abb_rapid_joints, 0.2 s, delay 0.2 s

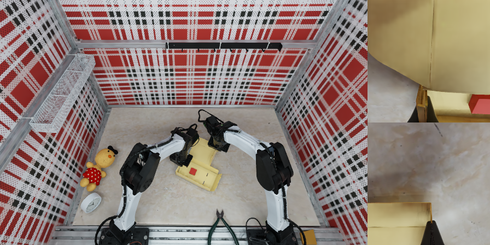R joints 30 122 96 -55 16 55, 406 -126 69, 27 -16 -95, -46 -89 2, 1. L joints -36 122 90 -59 -3 -9, 325 80 28, 1 5 -100, -46 -89 -5, 4. Camera -96 57 911, 62 1 -78, 1 -100 0
T_ROB_R: MoveAbsJ [29.6,121.6,95.5,-54.6,15.9,55.1], vmax, fine, tool0;
T_ROB_R: g_MoveTo 1.4;
T_ROB_L: MoveAbsJ [-36.3,122.2,90.4,-59.2,-2.8,-8.8], vmax, fine, tool0;
T_ROB_L: g_MoveTo 4.3;

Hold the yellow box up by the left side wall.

T_ROB_R: MoveAbsJ [30.5,121.0,94.3,-54.2,15.2,55.7], vmax, fine, tool0;
T_ROB_R: g_MoveTo 0.0;
T_ROB_L: MoveAbsJ [-36.4,122.5,90.9,-59.3,-3.1,-9.1], vmax, fine, tool0;
T_ROB_L: g_MoveTo 0.0;
